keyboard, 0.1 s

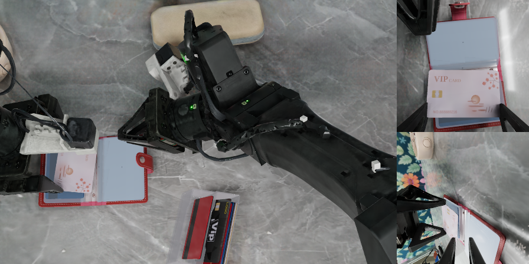R -95 707 256, -83 56 -2, 55 83 2, 18. L -198 716 222, 45 89 -5, -6 -2 -100, 85. Camera 752, 0 94 35, 100 0 0

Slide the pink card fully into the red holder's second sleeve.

R> f2 L> x5
